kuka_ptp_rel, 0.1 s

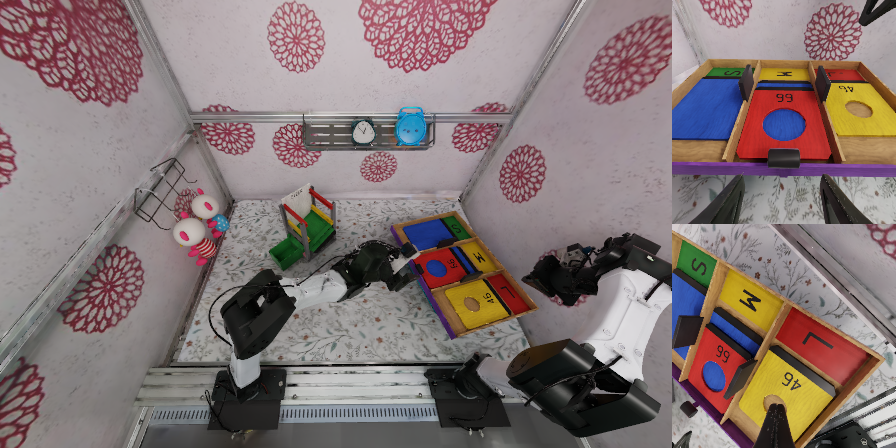R joints -50 75 80 -81 -23 0, 207 -451 239, 45 7 -89, -64 -68 -37, 0. L joints -54 110 68 20 19 5, 279 -170 175, 25 -90 -34, -96 -27 0, 60. Camera -61 61 800, 64 0 -77, -1 -100 0

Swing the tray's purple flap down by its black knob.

L: PTP_REL {A1 -0.13, A2 0.47, A3 0.33, A4 0.09, A5 -0.10, A6 -0.04}
L: GRIP(59.6)
